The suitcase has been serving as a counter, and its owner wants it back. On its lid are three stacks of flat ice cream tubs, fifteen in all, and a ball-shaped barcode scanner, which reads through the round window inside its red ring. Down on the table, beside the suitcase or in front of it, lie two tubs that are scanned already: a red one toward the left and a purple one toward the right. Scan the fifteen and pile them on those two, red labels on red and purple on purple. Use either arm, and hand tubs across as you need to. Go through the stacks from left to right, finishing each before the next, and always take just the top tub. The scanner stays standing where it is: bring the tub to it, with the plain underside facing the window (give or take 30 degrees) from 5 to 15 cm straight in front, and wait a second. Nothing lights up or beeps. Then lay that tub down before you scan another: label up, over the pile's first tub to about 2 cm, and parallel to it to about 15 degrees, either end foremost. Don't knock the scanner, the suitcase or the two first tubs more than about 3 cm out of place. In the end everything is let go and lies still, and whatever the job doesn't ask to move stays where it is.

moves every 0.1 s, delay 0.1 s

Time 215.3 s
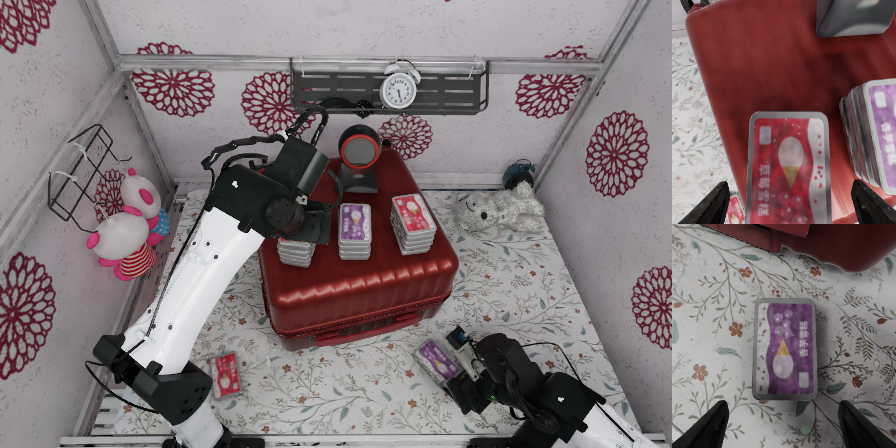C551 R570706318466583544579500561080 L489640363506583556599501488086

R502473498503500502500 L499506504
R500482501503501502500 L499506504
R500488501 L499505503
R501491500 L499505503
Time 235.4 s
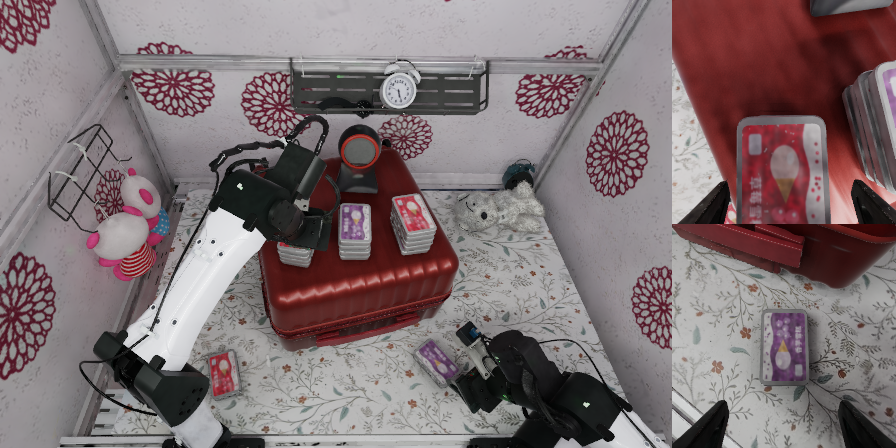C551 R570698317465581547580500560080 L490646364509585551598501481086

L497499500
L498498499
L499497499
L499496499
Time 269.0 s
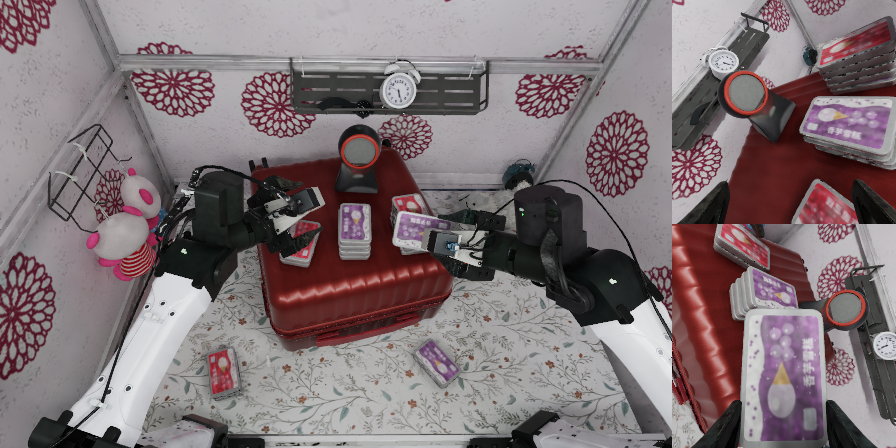C551 R550633348442552563520434572060 L495634368565535568546553429086

R533563450472527514490 L474526481462462500500
R530565456473527515490 L475528480463462500500
R528567461473528515490 L476532480462462500500
R522570473474528515490 L478536479462462501500
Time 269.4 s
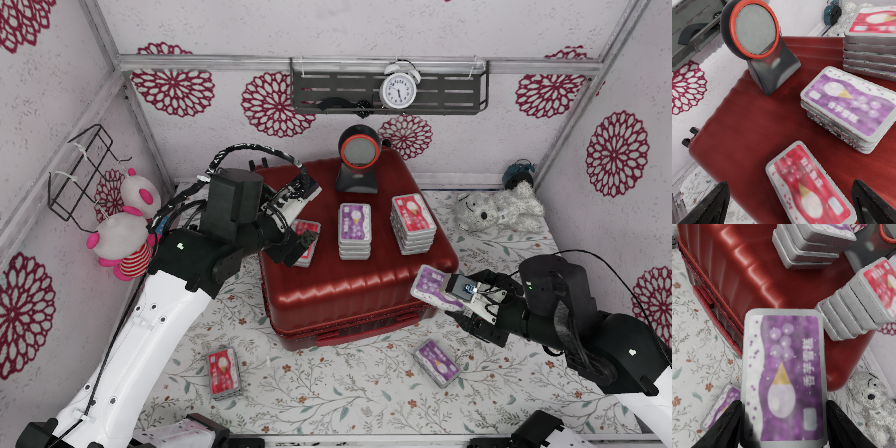C551 R558653331449562560544459580059 L490636363542556571571529435086

R517570481476528515490 L479536477462462501500
R511573492478527515490 L481532475464463501500
R506570500481527515490 L483529475466464501500
R502562506487522513490 L489524480472470501500
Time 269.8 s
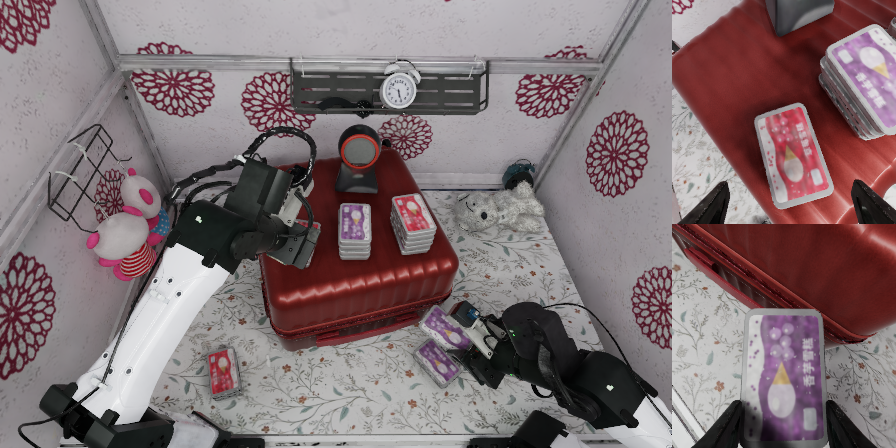C551 R564679323457573553567486573059 L487642359521578559590508457086

R499554509491518511490 L494520484477476501500
R499542508497512508490 L499513493486486501500
R498533507500507506490 L504506501493494501500
R499524505501503503490 L503504502497499502500
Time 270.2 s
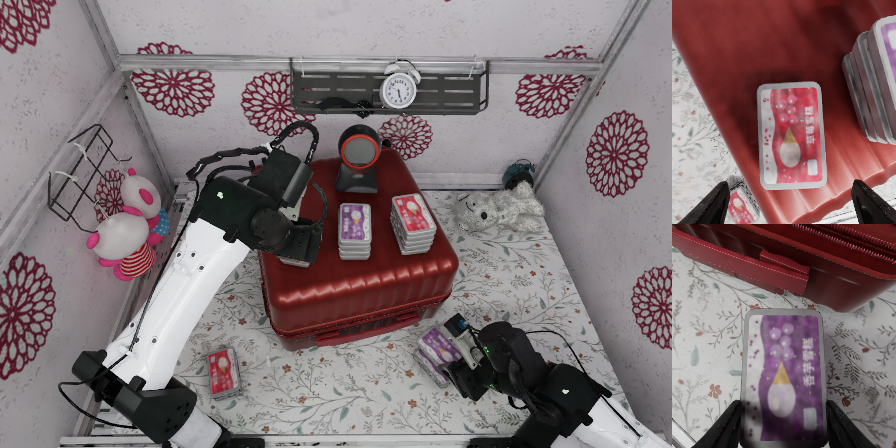C551 R565700323462578549579500562059 L487645357512587547597500477086

R499519504 L502504500498500502500
R499514503502500501490 L500506498497501503500
R500514501501500500490 L500506498497501503500
R502510500501500499490 L500506498498501503500
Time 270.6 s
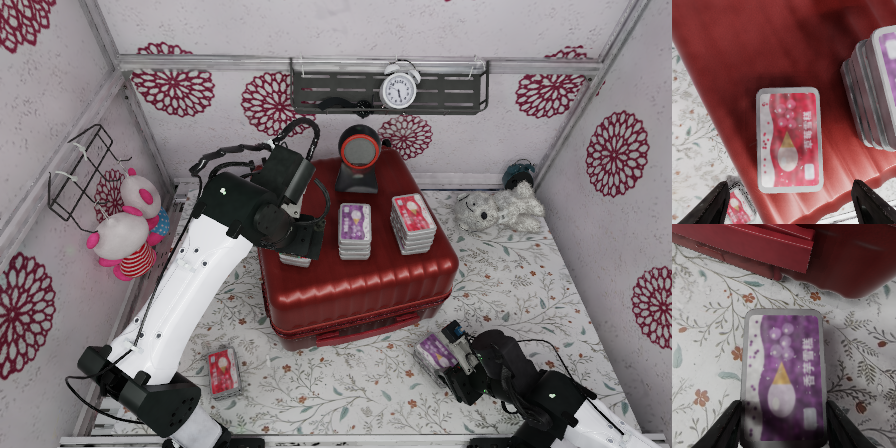C551 R566708323462579549580501561059 L487644357512587547598499478086

R503509499500500499490 L500507498498501503500
R503506499 L500506499498501503500
R502504500 L499506499498501502500
R501502500 L499506499
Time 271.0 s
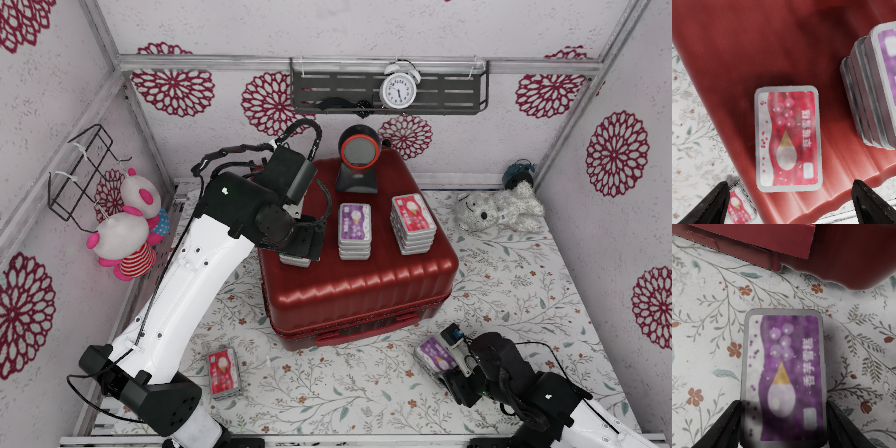C551 R566710322463580548580501560059 L488645357511588546597500477086

L499503499
R501501501 L499502499
R501501501
hold
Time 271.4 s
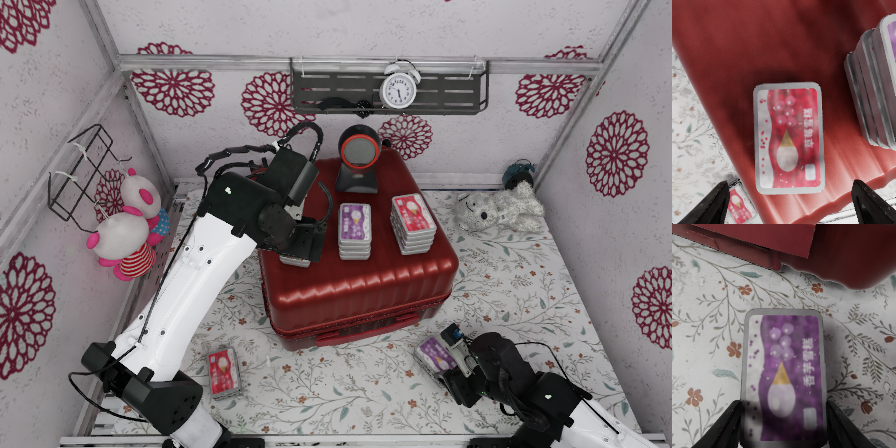C551 R566710322463579548580501560059 L487646357510589545597501477086

hold
L500498500
L500498500
L500498500
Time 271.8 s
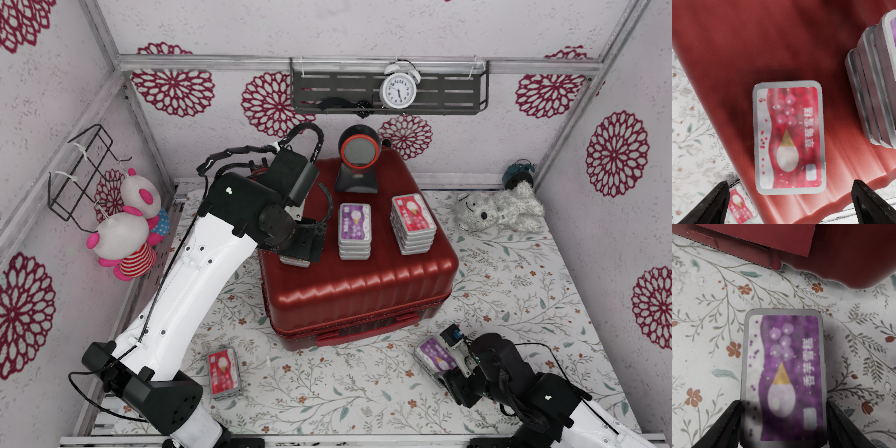C551 R566710322462579548580501560059 L487647357510589545597501477086

L500498500
L500498500
L500497500
L500497500
L500498500
L501498500
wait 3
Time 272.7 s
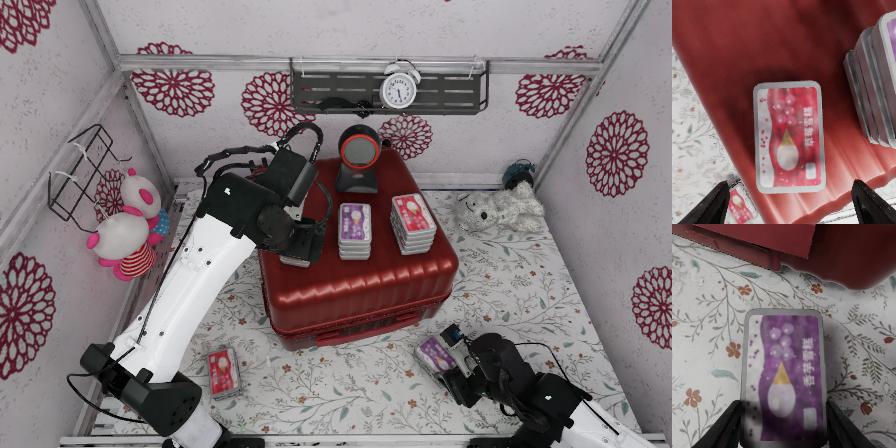C551 R566710322463579548580501561059 L487646357510589545597501477087

R500500500500500500522 L502503508501496499500
R500500500500500500522 L504506516502494499500
R500501499500500500515 L505511521502494499500
R501502499 L505517525501495499500
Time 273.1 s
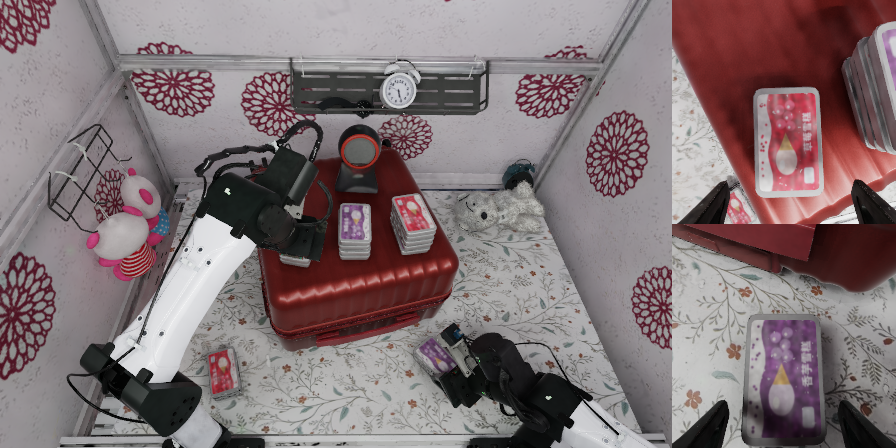C551 R566710323462579549580501561080 L488646358511587548598500478087

R505501495497500498500 L504522521499497501500
R509499490495500496500 L503521518498498501500
R514490481492500494500 L499518512497498502500
R519479476491500493500 L497516509497498502500
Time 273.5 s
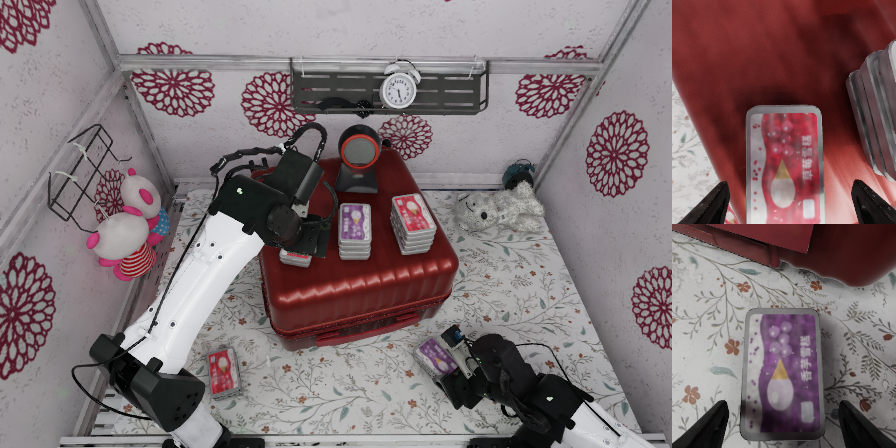C551 R567711321464580547580500561080 L490650362510587548598500479087

R516467478494500496500 L498514506497498502500
R515466479496500497500 L498512505497498502500
R508471487499500500500 L499509505497499501500
R502474496502500503500 L499509505497499501500
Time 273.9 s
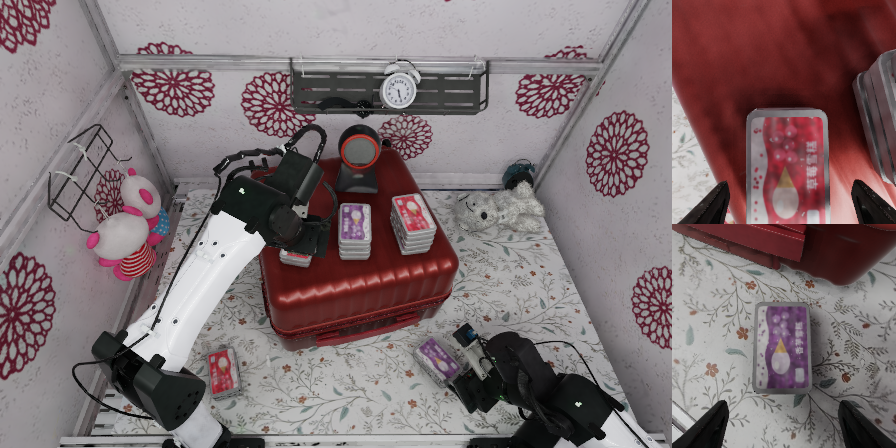C551 R570701318464581547579500561080 L489651363510588547598500480087

R500483499502500502500 L499509505497499501500
R499488499 L499509505497499501500
R500492498 L499507504
R500493498 L500504502
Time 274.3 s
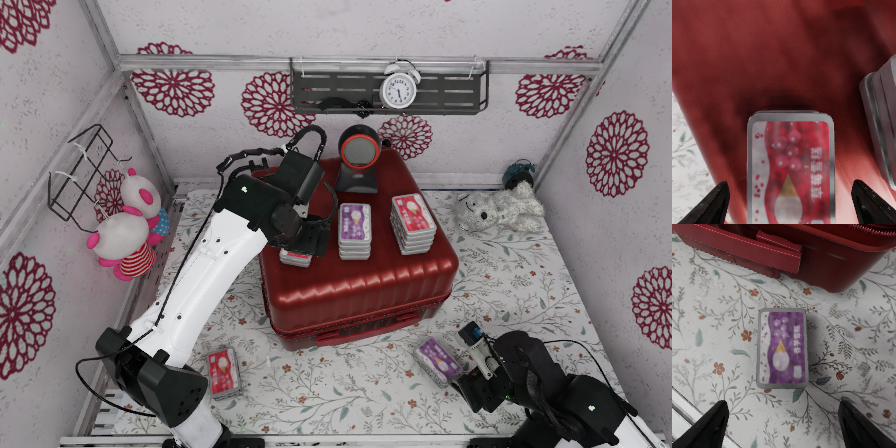C551 R570696317463579548580500561080 L489653364509588546598501480087

R500493498
R500492499
R500494499
R500497499
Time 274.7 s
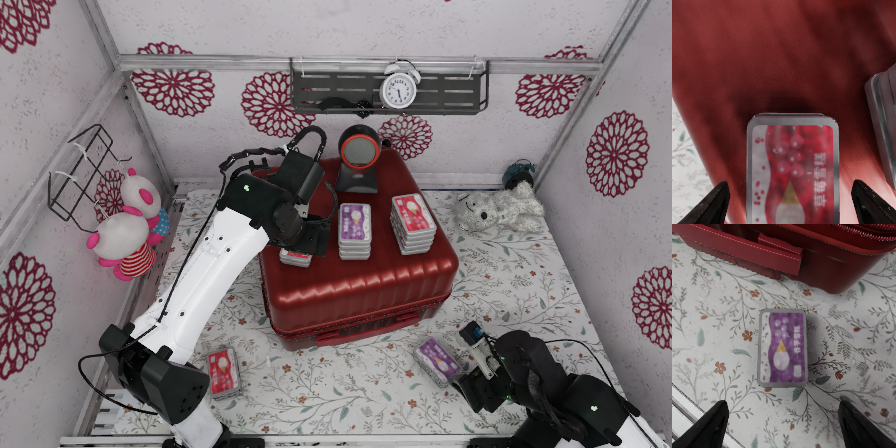C551 R570695317463579549579500561080 L489654364508589545598501481087

hold
hold
hold
hold
